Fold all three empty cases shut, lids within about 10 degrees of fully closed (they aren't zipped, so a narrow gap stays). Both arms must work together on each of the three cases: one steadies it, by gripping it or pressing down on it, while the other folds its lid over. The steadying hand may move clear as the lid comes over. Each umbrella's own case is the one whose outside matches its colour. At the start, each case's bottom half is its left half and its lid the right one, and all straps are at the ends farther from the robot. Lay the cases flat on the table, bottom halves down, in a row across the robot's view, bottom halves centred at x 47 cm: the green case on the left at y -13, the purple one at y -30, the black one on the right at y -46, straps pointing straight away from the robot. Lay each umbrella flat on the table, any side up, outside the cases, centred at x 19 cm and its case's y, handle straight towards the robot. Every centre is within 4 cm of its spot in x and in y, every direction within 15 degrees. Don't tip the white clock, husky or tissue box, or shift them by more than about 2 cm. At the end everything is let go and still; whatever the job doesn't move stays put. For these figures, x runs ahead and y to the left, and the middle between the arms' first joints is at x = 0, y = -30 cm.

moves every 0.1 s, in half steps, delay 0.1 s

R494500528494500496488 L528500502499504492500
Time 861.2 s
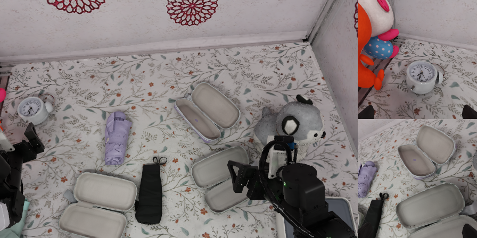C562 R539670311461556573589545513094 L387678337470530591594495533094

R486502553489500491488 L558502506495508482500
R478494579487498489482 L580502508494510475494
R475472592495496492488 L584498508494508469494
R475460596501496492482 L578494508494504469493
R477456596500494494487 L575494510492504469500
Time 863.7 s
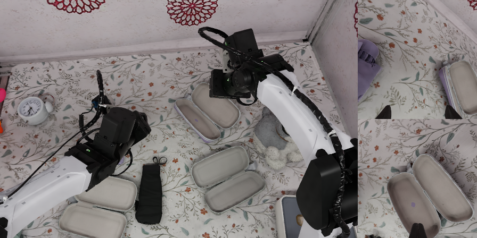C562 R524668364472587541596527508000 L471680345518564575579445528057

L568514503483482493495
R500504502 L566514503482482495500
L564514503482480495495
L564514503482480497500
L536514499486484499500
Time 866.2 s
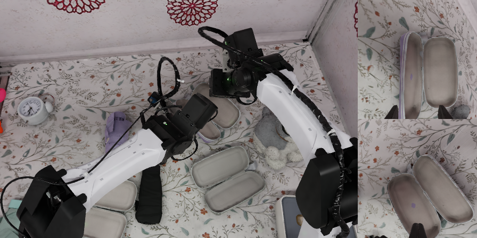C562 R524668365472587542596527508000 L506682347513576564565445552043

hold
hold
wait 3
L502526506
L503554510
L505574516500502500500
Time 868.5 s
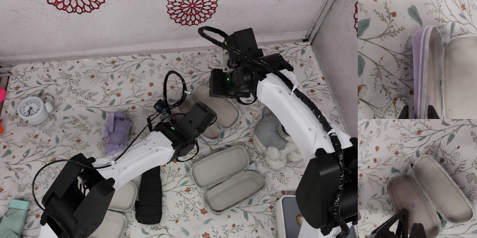C562 R524668365472587542596527508000 L508701353512576564567446552021

hold
hold
L498502498500500500479
L498502496500500500479
L498502496500500500493
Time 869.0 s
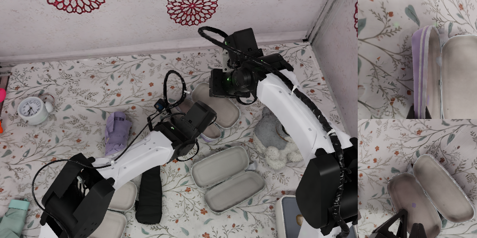C562 R524668365472587542596527508000 L508700354513575564566445551008

L496504494498500502494
L496504494498500502494
L494500494
L494496494
L486472495496504504494
L478448494494506504494
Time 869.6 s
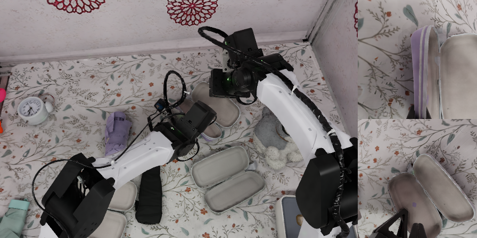C562 R524668365472587542596527508000 L508700354514575565566444551007

L452448496490518505494
L432450503490526505494
L419454510492534503494
L421456512494538500494
R488520499499502512500 L431458511498542498494
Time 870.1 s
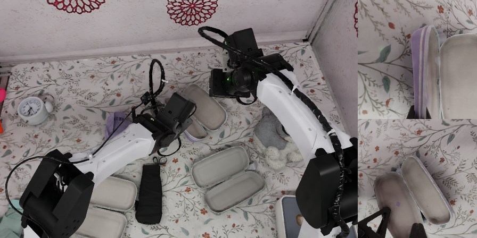C562 R524668365472587542596527508000 L495698354516581556574452548007

R478538500500502522500 L439460507500544496494
R466554497500502532500 L443462510505546492494
R458546503503502538500 L441462512509546491494
R451534512507500541500 L439460511513546489494
R449526516509500543500 L441458513515544489494
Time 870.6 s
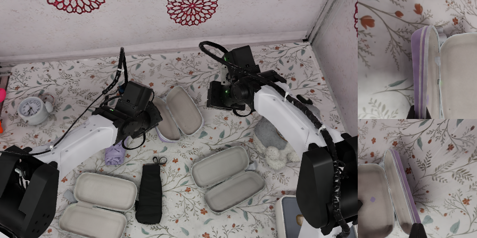C562 R522681362463585538592538504000 L477697355528584547582454533007

R459510517510498533500 L469458512515534491494
R463516513506498531500 L477456514519532491494
R465520511504496526500 L483454513521530490494
R467526508502496526500 L481452513521528490494
R474524504500496520500 L485450515519522489494
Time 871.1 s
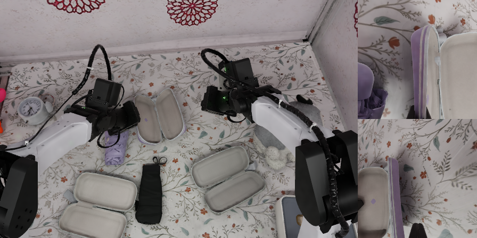C562 R516686364449576540584554505000 L466698356538582543586451518007

R476518504501496518500 L497448518519516489494
R477512506503496518500 L511448515517512491494
R480514504503496516500 L517448513517510491494
R482518501501496514500 L517448515515506491494
R482518499499496514500 L515448515515504491494
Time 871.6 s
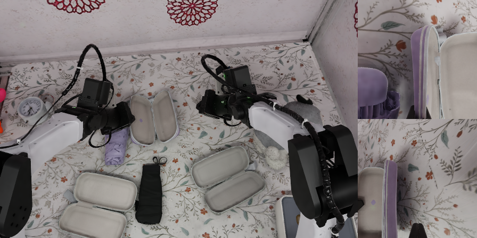C562 R513690364443571540579561505000 L463698356541581541586450512007

R482514501499496514500 L515448515515504491494
R482514499499496514500 L513452515515504493494
R486512499499496510500 L509468513510502495494
R490508499499498508500 L505486508
R492504499 L504500504
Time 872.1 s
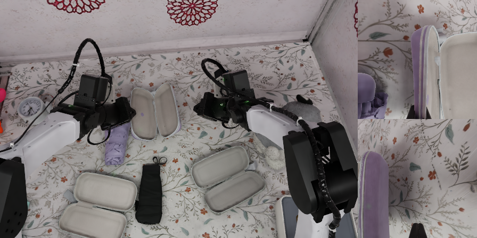C562 R511693364439568539576565505000 L464692358545577546584446507007

R494502498
R494504496
R494504496
R494504498
R496502498
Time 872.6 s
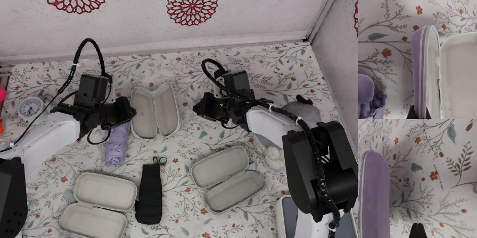C562 R510693364437567539574567505000 L464691358545576546584446507007

hold
hold
hold
hold
L498504500
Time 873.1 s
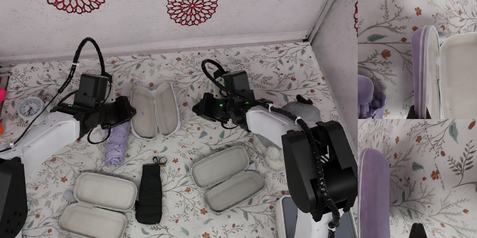C562 R510693364437567539574567505000 L464691358545576546584446506007

L498506500
L498504500
R474504502500496504500 L498506498
R447506506499492510500 L500504498
R429500507499492512500 L500506498
R415482508503492512500 L498506498
R423450510507496509500 L498504500
R435432515510498503500 L498504500
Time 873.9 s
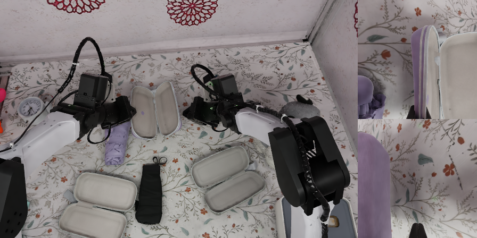C562 R501697362433566534571570505000 L464691358545576546584446506007

R445428514508502495500 L500504498
R453430510507504487500 L500504498
R450436502505504482500 L500504498
R448440498504504480500 L500504498
R446450496504506478500 L500504500
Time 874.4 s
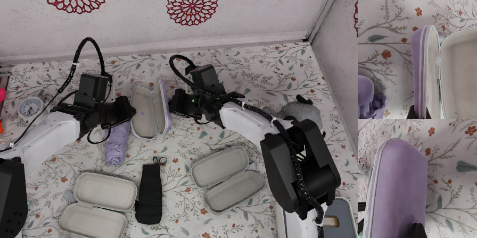C562 R489688363434567535573567510000 L464691358545576546584446506007

R444462494504506478500 L500502500
R492488495502510476500 L522512500500504498494
R542512499500512476500 L546520502500506494494
R576528502498514474500 L556528504501506492494
R588526507500514474500 L564528505501508490494
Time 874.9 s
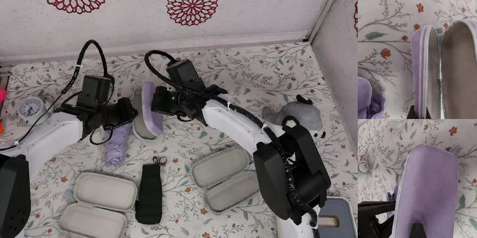C562 R482683361441572536579560511000 L467695358546577545584446507007

R564516507506510476500 L546524508503506492494
R536506505510504479500 L525520510505502492494
R516492503511502485500 L513508511506500494507
R512484505509502489500 L508504505
R508484501507500492500 L504502500
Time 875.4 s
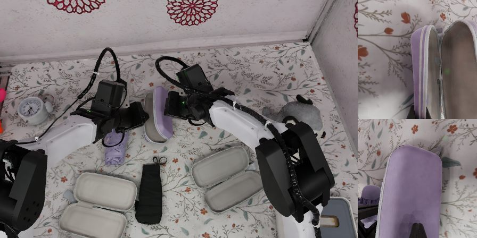C562 R491690362451579538586551505000 L473700359549575544583444504007

R506482500507500492500 L502502496
R506482500506500494500 L502504496
R506482498506500494500 L502504494498502498516
R504482498504500496500 L500506494498502498516
R502482498 L501506492498500500510
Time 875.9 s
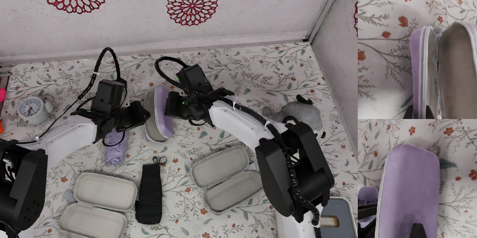C562 R492691362453579539587549506000 L474699360550574545582443503018

R500482500 L499508492
R500486502 L498506494
R500492502
R498496502 L485480485
R498496502 L472460472
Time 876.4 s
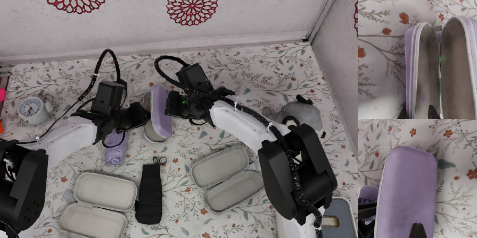C562 R492689362454579540588548506000 L473701359550574545582443504023

R474498500502496498500 L464434467
R450500496502494496500 L466400471
R432506495502492494500 L467384481506502498505
R430520497500492494500 L469394482504502500505
R458544499495498492500 L477430482
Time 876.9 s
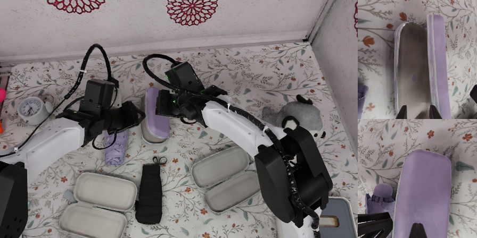C562 R484684361452577541587548513000 L469690354550574545581442505026

R480572500491502491500 L487456489
R488578503491504491500 L490468495
R491568507492504493500 L492470499
R491562509494504498500 L492466503
R487552509 L494464506506502498500
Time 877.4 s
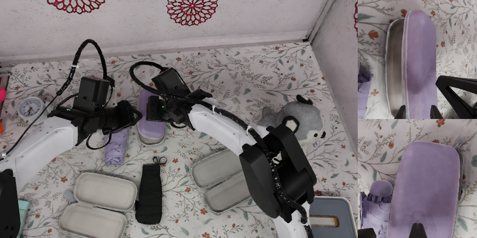C562 R479690359454580538589544514000 L468687351550576542582443506027

R487548511 L493464508506502498500
R489550509 L495466508508502499500
R493556508 L498472506506502500500
R496560506496504498500 L500486502
R498562504496504498500
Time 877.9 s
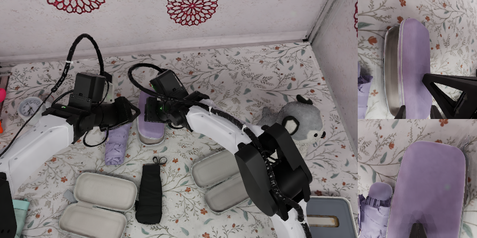C562 R478692360453579539588545514000 L467682352550574544582443504027

R500564502494504498500 L498506498
R502562500492504497500 L498508498
R504558500492504497500 L500506498
R504554498492504497500 L500506498
R504552498492504497500 L500506498
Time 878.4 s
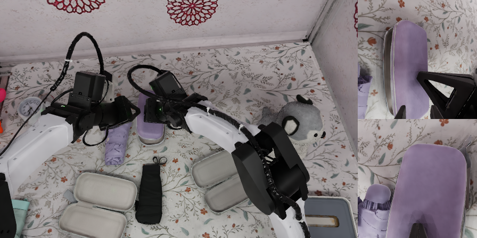C562 R477694361453579540588545514000 L467682352550575544582443503027

R504552498492504497500 L500506500
R504552498492504497500 L500506500
R504548496492502497500 L500504500
R504532496 L500504500
R506526494494500496500 L500504500
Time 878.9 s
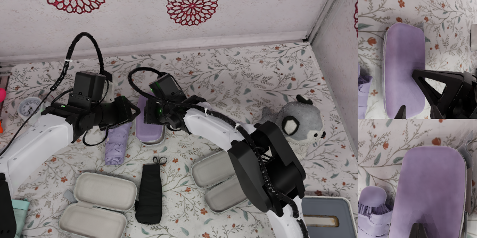C562 R477697362453579540588546513000 L467682352550575544582443503027

R509526493494500496500 L500504500
R509524491494500496500 L500504500
R509524491494500496500 L500504500
R509524489492500493500 L500504500
R511524489492500493500 L500504500
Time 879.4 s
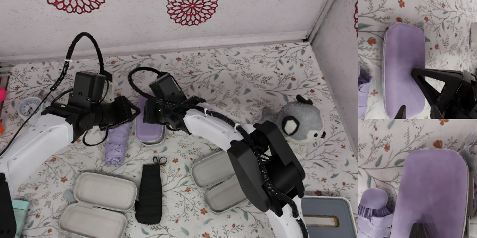C562 R476697362453578541588546513000 L467682352550575544582443503027

R511524489492500493500 L500504500
R511524489492500493500 L500504500
R509524489492500493500
R509524489492500493500 L500504500
R511524489492500493500 L500504500
R511524489492500493500
R511524489492500493500
R511524489492500493500
R511524489492500493500
R511524489492500493500
R511524489492500493500
R507498490496500498500
R504474494502500500500
R504454496504500502500
R504434498508500505500
R511412491510502507500
R517388485513502509500
R530378472513506509500
R539372469513508511500
R547378463513510511500 L523502488502514504500
